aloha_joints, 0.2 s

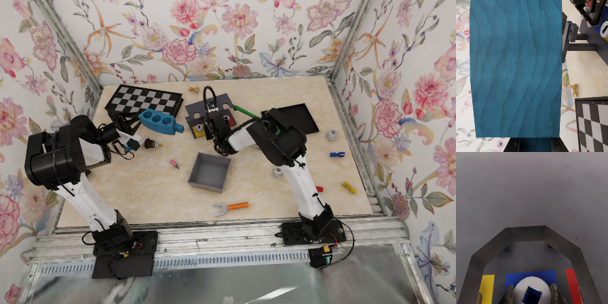R joints 40 130 72 27 22 13, 468 13 34, 84 23 -49, 25 -97 -2, 29. L joints 18 107 40 66 72 91, 402 265 172, 58 -82 -1, -1 1 -100, 24. Camera -183 -39 834, 53 0 -85, -5 -100 -3
[0.319, 1.872, 0.691, 1.152, 1.265, 1.590, 0.26, 0.706, 2.264, 1.249, 0.464, 0.381, 0.228, 0.31]

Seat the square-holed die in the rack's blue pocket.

[0.319, 1.872, 0.691, 1.152, 1.265, 1.590, 0.00, 0.709, 2.280, 1.261, 0.444, 0.385, 0.227, 0.00]
